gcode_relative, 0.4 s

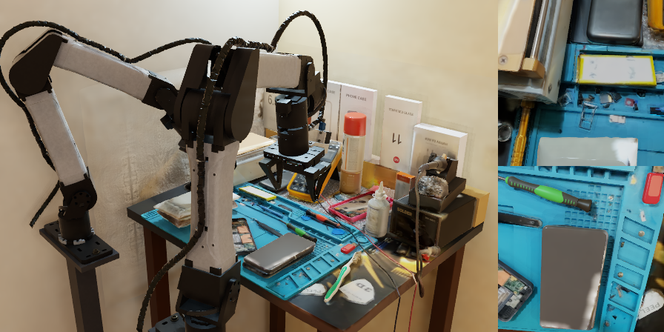R 308 -120 151, 14 3 -99, 17 -98 0, 85. L 332 157 126, 64 13 -76, 14 -99 -5, 92. Camera -397 -781 592, 61 70 -38, 75 -66 0

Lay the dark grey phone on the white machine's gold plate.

T1 G91 G1 X0.0 Y0.0 Z0.0 A0.0 B0.0 C0.0 S84.2
T2 G91 G1 X43.2 Y0.2 Z-10.0 A-0.3 B-0.3 C-0.3 S93.2
